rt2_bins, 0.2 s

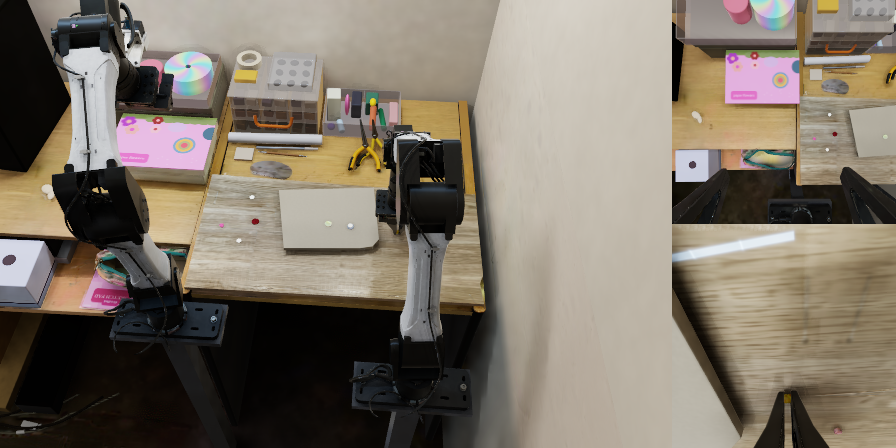R 339 -133 14, -1 0 -100, 21 -98 0, 7. L 258 343 315, 44 11 -89, 22 -98 -1, 95. Camera -445 -221 1056, 58 17 -80, 28 -96 0

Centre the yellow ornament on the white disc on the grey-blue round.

0 125 139 149 128 129 127 255 128 128 128 128 128 128 0
